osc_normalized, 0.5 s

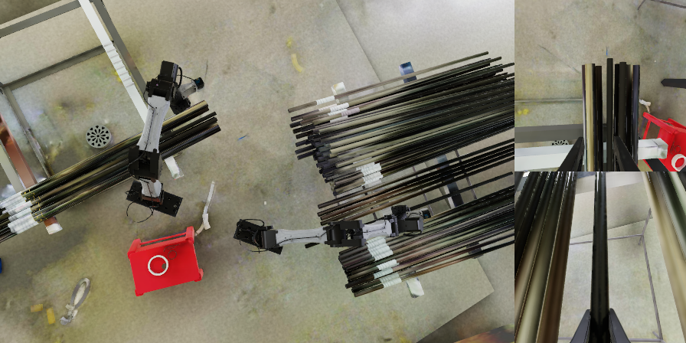R 323 -802 12, 56 -48 -67, -76 -62 -19, 17. L 376 234 175, 20 -31 -93, -66 -74 11, 29. Camera 5 24 1647, 15 -9 -98, 34 -93 14

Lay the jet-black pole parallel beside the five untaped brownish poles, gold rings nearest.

[0.109, -0.137, -0.016, -0.006, 0.005, -0.006, 0.74, 0.000, 0.000, 0.000, 0.000, 0.000, 0.000, 0.37]
